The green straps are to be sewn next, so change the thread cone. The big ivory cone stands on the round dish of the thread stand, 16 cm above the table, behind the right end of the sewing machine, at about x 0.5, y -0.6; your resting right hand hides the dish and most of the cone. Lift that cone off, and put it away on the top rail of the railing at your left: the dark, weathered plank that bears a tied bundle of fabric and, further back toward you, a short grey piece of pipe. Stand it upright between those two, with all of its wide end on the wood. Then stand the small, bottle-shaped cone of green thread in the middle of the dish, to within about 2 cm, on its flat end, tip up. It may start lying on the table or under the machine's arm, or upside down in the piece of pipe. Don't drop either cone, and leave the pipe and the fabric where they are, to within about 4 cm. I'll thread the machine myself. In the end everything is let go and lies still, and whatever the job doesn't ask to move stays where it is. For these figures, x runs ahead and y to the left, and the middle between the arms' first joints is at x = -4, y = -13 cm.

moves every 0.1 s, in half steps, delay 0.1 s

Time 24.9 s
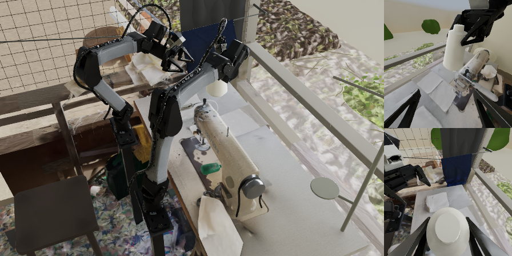C542 R523686551484545588598501518061 L496697568586526455456491411093

R447484519509472505490 L501480482502514484500
R448484516509474505490 L501486482501512487500
R451486513507476506490 L500488485500512489500
R457484511507478506490 L500488485500510489500
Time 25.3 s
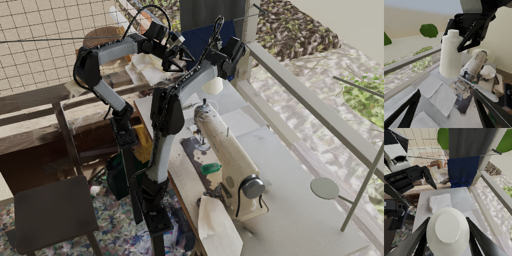C542 R519686554477545586597500526061 L496696567585522453453494412093

R458482510507478506490 L500486485500510489500
R459482507507480506490 L500488485500510489500
R459484507508480508490 L498488486500510489500
R460484504508480508490 L498488486500510491500
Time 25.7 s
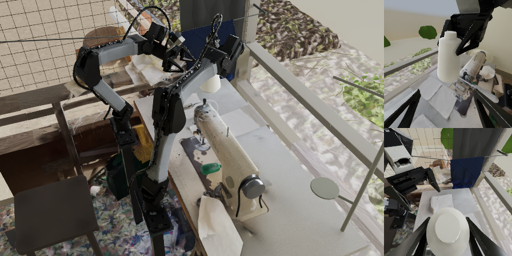C542 R516685556474545585596500530061 L497696566585520451451495413093

R466484502508482508490 L496488486500508491500
R470484500510484507490 L497488488501508493500
R472484497510486507490 L496490491500506496500
R472484497509486505490 L497492493
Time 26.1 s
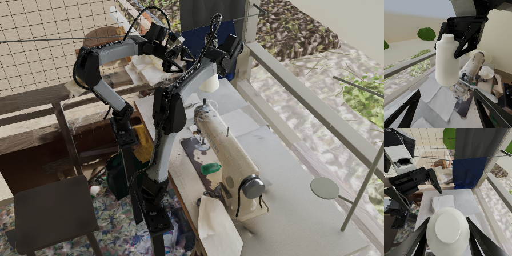C542 R515686557472545585595500531061 L497696566584517449449496414093

R472484497507486506490 L498494496
R472484497507486506490 L499496498
R475484498507488506490 L500496500
R481486497507490506490
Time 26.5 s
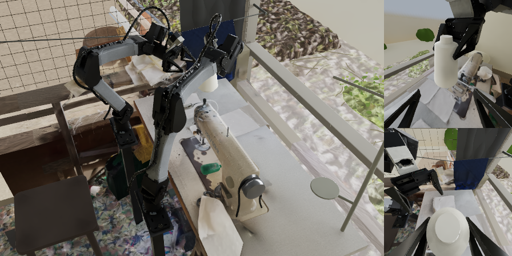C542 R514685557469544584594501534061 L497695565583517447447495415093

R488488497504494505490
R492492497
R497496497
hold
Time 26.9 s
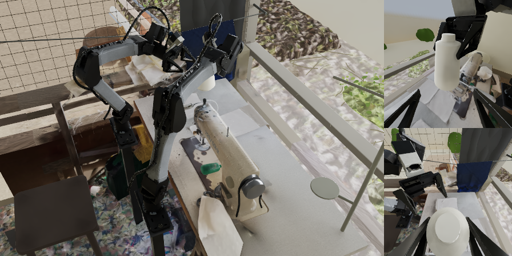C542 R512684557465541584593502537061 L497695565583517447447495415093

hold
hold
hold
hold
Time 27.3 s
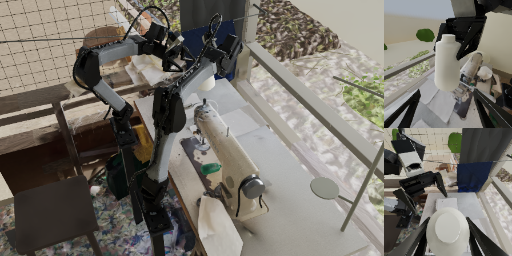C542 R512684557465541584593502538061 L497695565583516447447496415093

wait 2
L518498487503500501500
L539496474
L556498469
L564502481503492501500
L563510494501488502500
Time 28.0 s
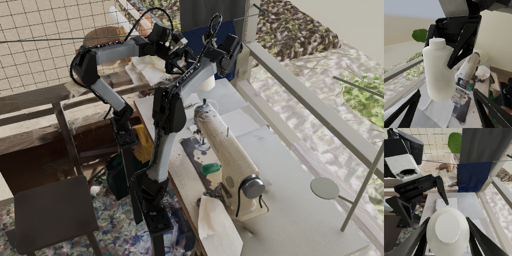C542 R512684557465541584593502538061 L501694558580517443443499418093

L553512505500486504500
L544512507499486503500
L540512506499488503500
L537510503498490501500
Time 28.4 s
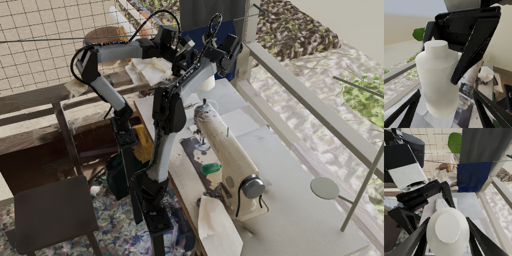C542 R512684557465541584593502538061 L507695555581519445444499417093

L533512505498492501500
L529512507498492501500
R503504501 L528512505498492501500
R503504501 L528514503496492502500
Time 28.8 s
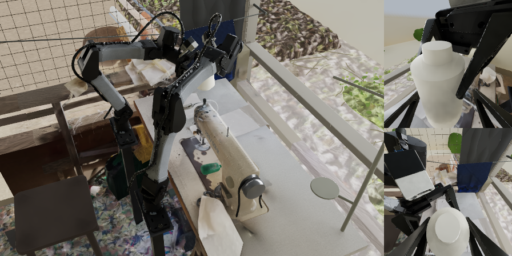C542 R511683557465541584593502538061 L511695553582519446445500417093

L528514503497492503500
L523514507497492503492
L518516512497494503492
L514512511496494502484
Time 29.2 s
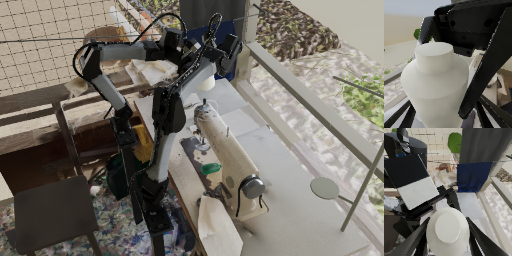C542 R512683557465541584593502537061 L513695552582519446445500416088

L511510510498494501484
L509508509498496501484
R503500503 L507506506498498501484
R503500503 L507506506498498501492
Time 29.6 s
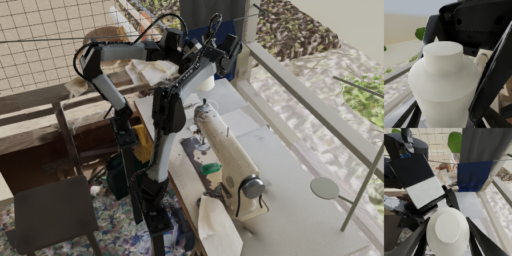C542 R511684557465542584593503537061 L514696553583519448447499415073

R503500503 L506506504498498501492
L504506505496498502492
L502506504
L502506504
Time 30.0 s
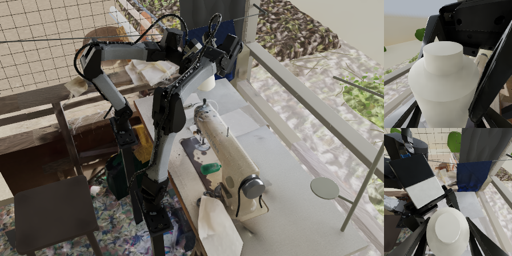C542 R512684557466542584593502537061 L514696553583519447446500416073

L501506502
L501506502
L501506502
L501506502
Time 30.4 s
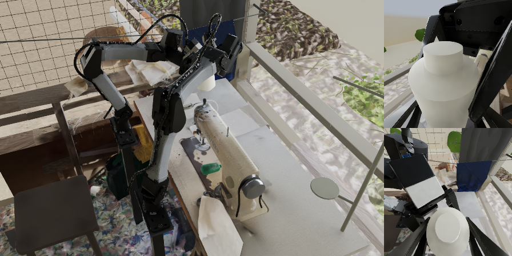C542 R512684557466542584593502537061 L514696553583518447446500416073

L501506502
L500504500
L500504500
L500504500
L500504500
L500504500
R499498503502498499519 L501504502
R499498503502498499519 L499504503
R500502500500500500514
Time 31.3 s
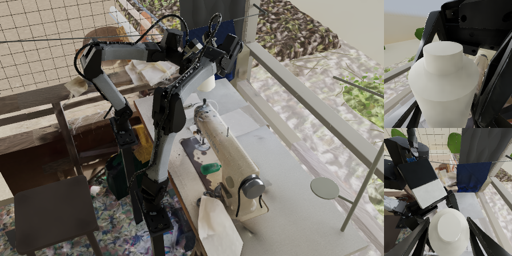C542 R512683557465540585593501538072 L515698553583520448448495415073

R501512497494502501500 L496482495509504490490
R502516495492504501500 L497468493512506482490
R502516495490504502500 L498466495512504482490
R502516495492504501500 L473468512510504483490
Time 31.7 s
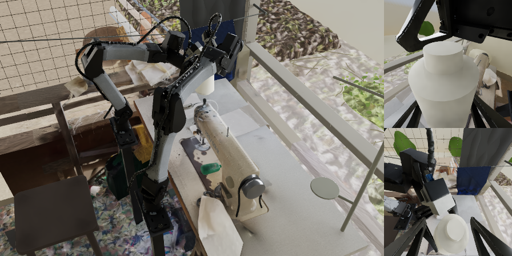C542 R512682558464538585592499539079 L515701554583523448449490414073

R502514495492504501500 L447470528509502485490
R503510497494502501500 L427478539506502489490
R502508499 L425498544502492499490
R502504499 L430518544498482505490
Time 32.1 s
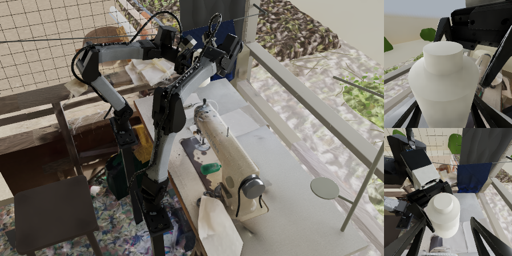C542 R511683557465541584593502538079 L508695561587518453453500412073

L447526534493482510490
R502500504 L459528536494474511490
R502500504 L470526540494466511490
R505502487501508506492 L473528553493456514490
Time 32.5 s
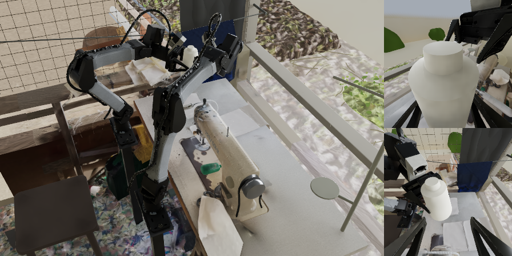C542 R511683557465541584593502537079 L500695568592519465464501407073

R507506471498514516492 L473528562493448514490
R509506450497522528488 L476528570490444513490
R508486435501530532493 L475532572490442513490
R509472426506534532500 L474532575489440514490
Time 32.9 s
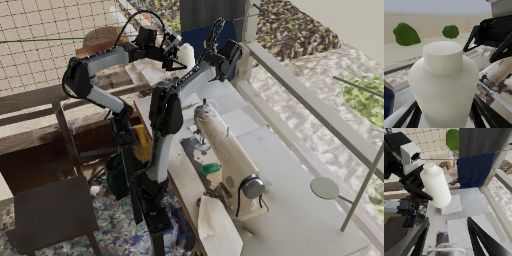C542 R512688553466543584594513531067 L495697576597522487487500401073

R505468428506534534500 L472532576490438513490
R505472432506532539500 L466530576490436513490
R506480434505532541500 L462532576490436511490
R507488431503532542500 L455532577491436510490
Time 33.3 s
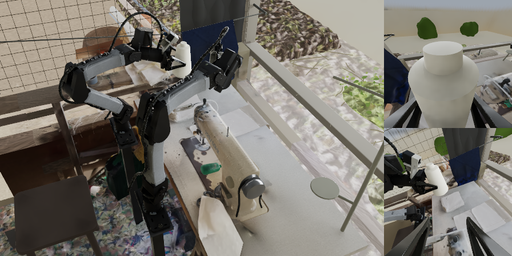C542 R513687541476539589595529513065 L490700585596526514514499401073

R504488430503532542500 L452534574491436510490
R502486431503530542500 L445534573491436509490
R501488429503530542500 L442532572491436509490
R501492429502530543500 L434534569491436509490
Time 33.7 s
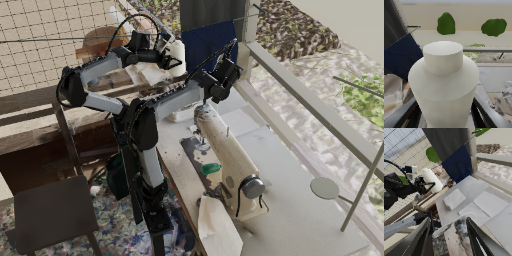C542 R515687530485536592588547495065 L484703594587530539542498409073

R500496430502530545500 L430534568492436508490
R497498429501530546500 L422536565492434506490
R494502428501530548500 L416536563492434506490
R494504428500530548500 L411536561492434506490
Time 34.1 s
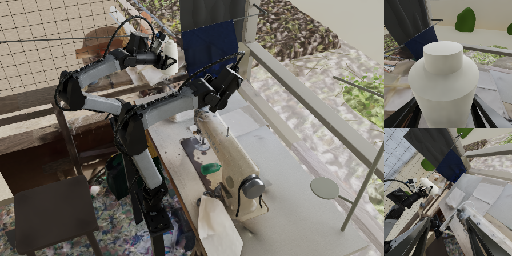C542 R518687518496535594575563480065 L474707601572535560565497424073

R492508427500528548500 L406538559492434506490
R487508451501518537500 L430528544493450505490
R485510452501518537500 L428530541493452505490
R486510449500520539500 L424532540493450503490
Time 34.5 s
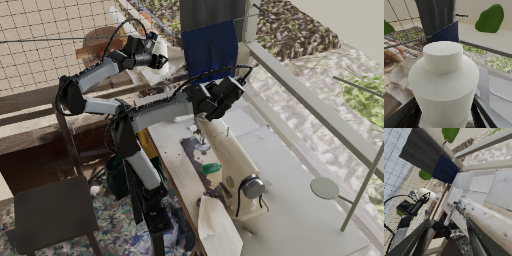C542 R520687508504536593559575468065 L463710608553538576582497443073

R486506458501516532500 L434528534495456502490
R488506453501518532500 L428530534493454503490
R486502454503518531500 L428526534495454504490
R485496461503514527500 L435524531495458504490
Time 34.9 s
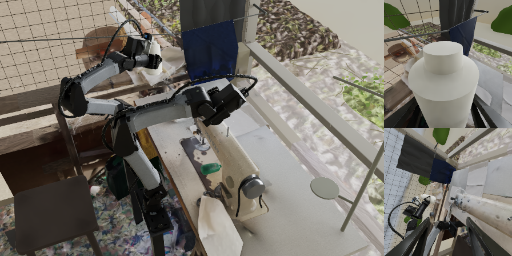C542 R520689501509539592542582461065 L454714612537541583592497460073

R485492465503514523500 L438526528495460504490
R482488475504510518500 L445526524495464504490
R485490476505508517500 L446526526495464504490
R488488477505508515500 L451524524495468504490
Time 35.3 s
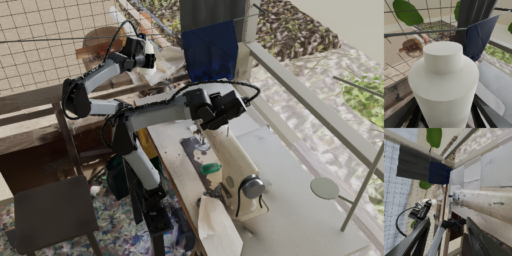C542 R520690495512541590529585457065 L446716615523542588597498476073

R488488483505506511500 L461518520497474503490
R489490485504504509500 L471512513499480503490
R491494484505506511500 L480508509499486503490
R495494483505506511500 L485506506499488503490
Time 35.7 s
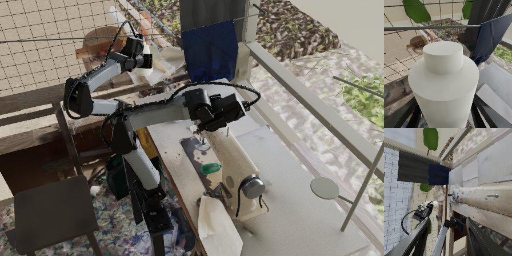C542 R520690492514543589522587455065 L442718617515544589599498484073

R495494483505506511500 L486506508499490503490
R495494485505506511500 L488506508499490503490
R494494487506504508500 L487506506501490502490
R495494493504502505500 L489504505500492500490
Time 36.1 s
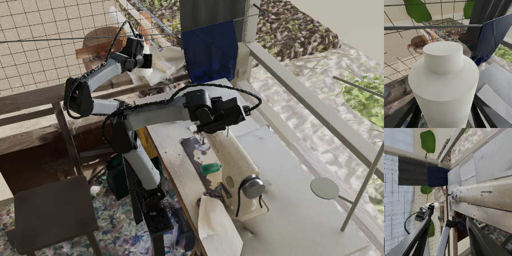C542 R520690489515544589515588454065 L442719618513544589599499486073

R495492498 L493502503
R496492500 L497500503
R496492500
R496492500
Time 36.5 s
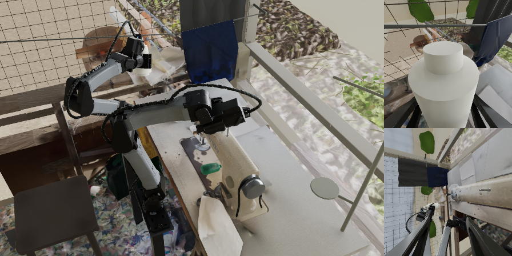C542 R520690488515544588513588454065 L441719618511545589599499489073

R496492502
R498494501
R498496501
hold
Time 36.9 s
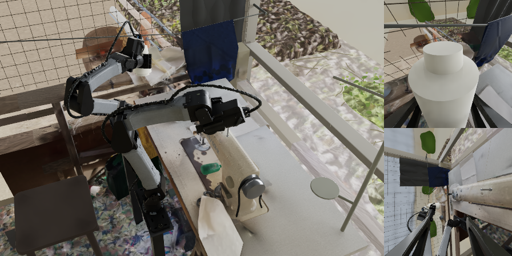C542 R519689488515543589513588455065 L440719618510544589599499489073

hold
hold
hold
L473508508503490501490
L443516514505480502490
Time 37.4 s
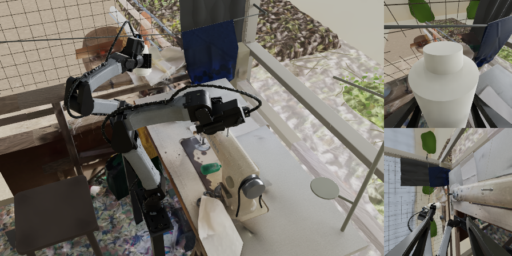C542 R519689488515542589513589456065 L440719618510544589599499490073

L424522521508474503490
L424518521512476501490
L431510522513480501490
L433504526516480502490
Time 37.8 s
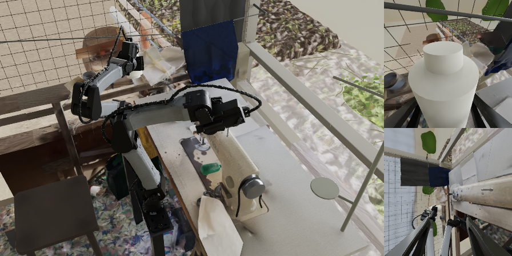C542 R519689488515542589513589456065 L426725621492543590600500509073

L459496520514490502490
L461496526516492502490
L456502533517490503490
L459504531514492502490
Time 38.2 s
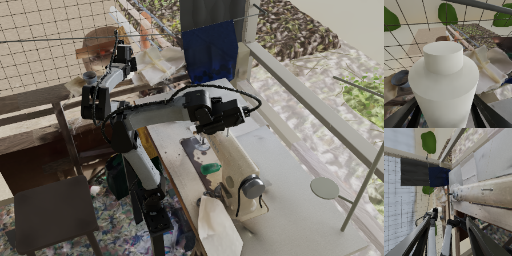C542 R519689488515542589513589456065 L415728624480538590598499522073

L467504530513494505490
L479492531517498503490
L480488533519500504490
L478492534518498505490
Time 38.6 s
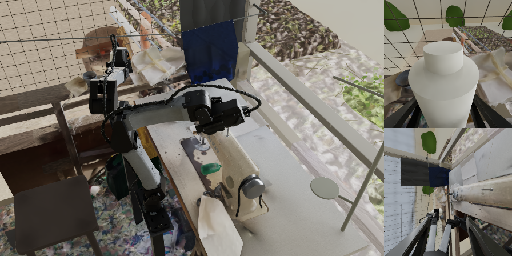C542 R519689488515542589514589456065 L408733628472536589595500531073

L482492534518500505490
L487490534518502505490
L487486534518504507490
L488486532518504507490
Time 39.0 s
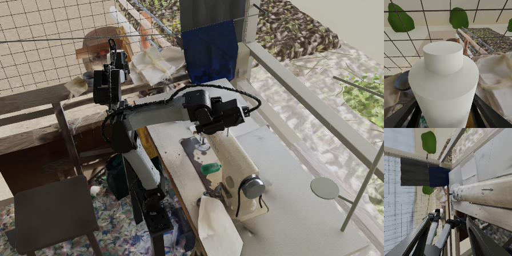C542 R519689488515542589514589456065 L403737632467534588594500535073

L490482533520504506490
L492484532518504507490
L492484532518504507490
L490484533518504507490
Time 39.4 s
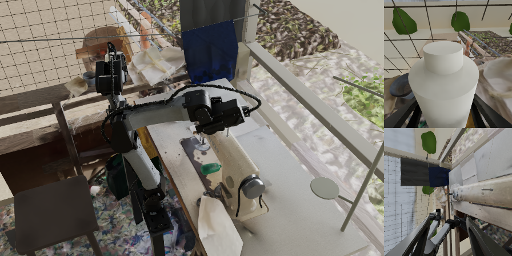C542 R519689488515542589514589456065 L399740635464530588593500537073

L490484531518504507490
L491486530518506507490
L495488528517506508490
L497492528517506508490
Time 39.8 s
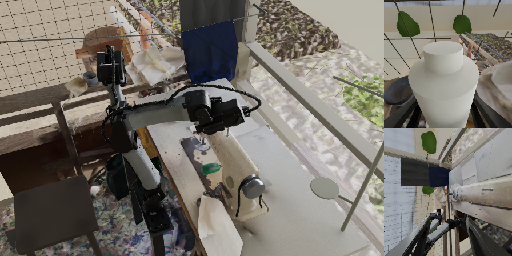C542 R519689488515542589514589456065 L396743639462527588592500540073

L500494524514506507490
L502500519511506506490
L506504513507508506490
L509506509504508505490
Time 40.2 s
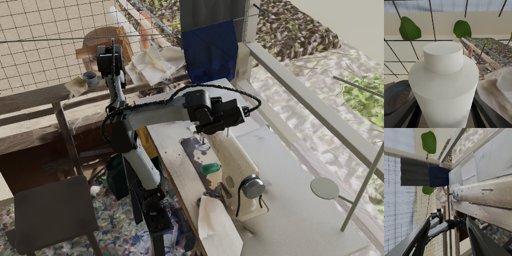C542 R519689488515542589514589456065 L394743642461521590592500540073

L510510507502508504490
L510516507499508503490
L510522507496508502490
L509528505496508500490
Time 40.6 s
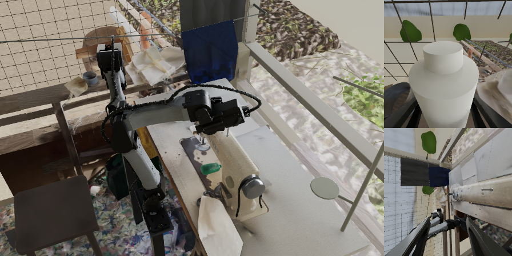C542 R519689488515542589514589456065 L394743643461517590592500540073

L510528502494508501490
L512528501491508500490
L513528499488508499490
L512530497488508499490
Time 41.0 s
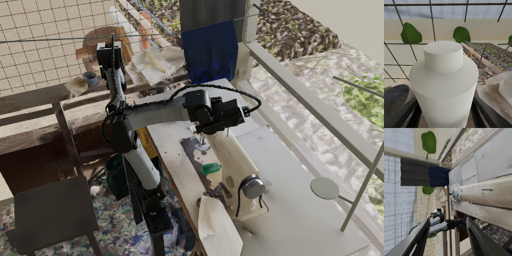C542 R519689488515542589514589456065 L394743644460514591592499540073

L513530499488508499490
L513530499488508499490
L513528499488506499490
L510528498488506499490
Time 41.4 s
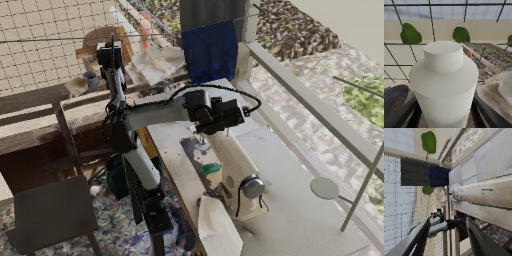C542 R519689488515542589514589456065 L394743644461514591592499539073

L509528496488504499490
L507528497488504499490
L507528495488504499490
L505526496489502496490
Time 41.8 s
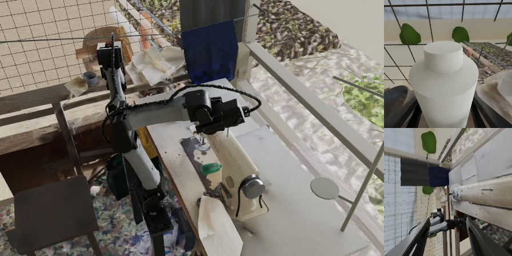C542 R519689488515542589514589456065 L394743644462514591592500538073

L505526496489502496490
L502526495489500496490
L502526495489500496490
L502524495490500498490
L502522495492500497490
L502520495492500497490
L502520495492500497490
L500520496492500497490
L500520496492500497490
L502520495492500497490
L502520495492500497490
L502520495492500497490
L500520496492500497490
L502520495492500497490
L502520495492500497521
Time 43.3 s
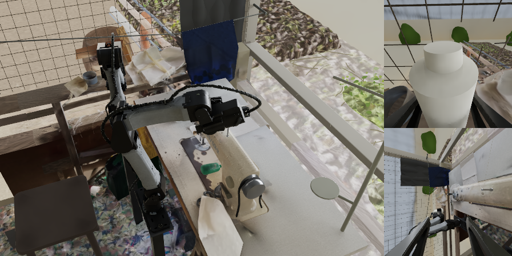C542 R519689488515542589514589456065 L394743644463514592593500538073

L502520495492500497521
L499508498496498500515
L490444517520496506500
L489422525530496509500
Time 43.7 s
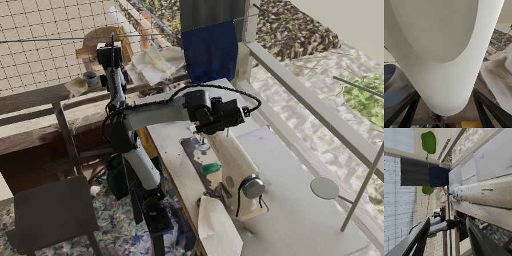C542 R519689488515542589514589456065 L396757640466533588593502536093

L488416527533496510500
L494412516532498508500
L501412502529498507500
L507424486521500504500
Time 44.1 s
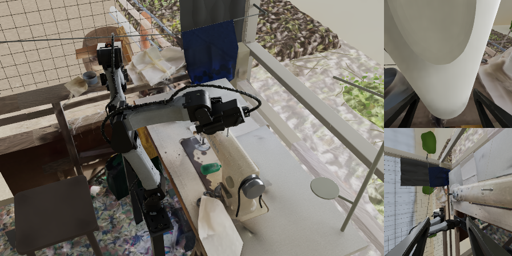C542 R519689488515542589514589456065 L396752641466529589593501536093

L508450474512500501500
L508476468502498499500
L509492465495498498500
L507500475
